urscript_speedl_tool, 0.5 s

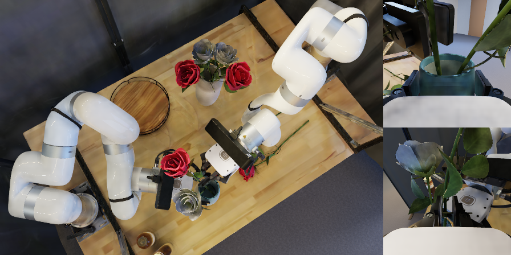R 27 1001 119, -75 19 -64, -61 20 77, 17. L 63 1075 99, 99 3 -14, -14 0 -99, 78. Camera 1258, 0 96 28, 100 0 0

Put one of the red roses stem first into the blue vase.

speedl(in_tool([-0.021, 0.001, 0.001, 0.00, -0.01, 0.01]), a=5) # right
rq_move(255) # right
speedl(in_tool([0.000, 0.000, 0.000, 0.00, 0.00, 0.00]), a=5) # left
rq_move(64) # left
